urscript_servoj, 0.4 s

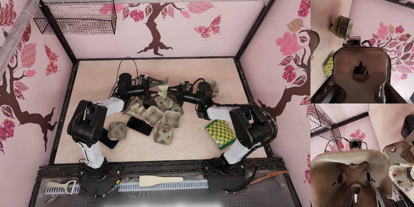R joints 21 98 40 50 -46 102, 354 -41 181, 38 92 -10, -32 3 -95, 30. L joints -22 106 55 41 58 -98, 366 -1 196, 16 -98 -10, 28 -5 96, 65. Camera -126 47 917, 49 -2 -87, -4 -100 0
servoj([0.3655, 1.7018, 0.6949, 0.8718, -0.8086, 1.7821]) # right
rq_move(173) # right
servoj([-0.3781, 1.8468, 0.9681, 0.7153, 1.0151, -1.7047]) # left
rq_move(76) # left

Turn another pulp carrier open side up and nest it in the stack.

servoj([0.3987, 1.7370, 0.7516, 0.9127, -0.7567, 1.7930]) # right
rq_move(135) # right
servoj([-0.3780, 1.8474, 0.9674, 0.7139, 1.0178, -1.7050]) # left
rq_move(87) # left
